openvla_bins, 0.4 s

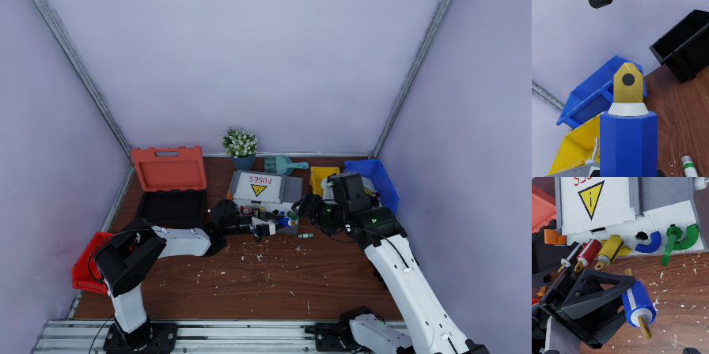R 107 100 702, -47 6 88, 77 52 38, 68. L 49 139 796, 98 -7 16, 7 100 2, 26. Camera 877, -1 -64 -77

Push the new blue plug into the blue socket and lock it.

128 128 128 128 128 128 193 131 122 128 130 134 115 39
